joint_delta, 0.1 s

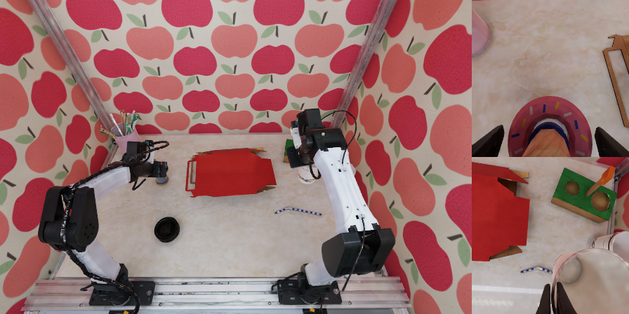R joints 5 85 95 -71 6 -6, 349 -291 266, 48 -5 -88, 13 -98 13, 5. L joints -4 100 64 -15 0 -1, 452 272 98, 63 -4 -77, -7 -100 0, 87. Camera -139 -82 861, 65 1 -76, -1 -100 -2

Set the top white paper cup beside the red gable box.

R559461455503490501495 L501457471542502500501
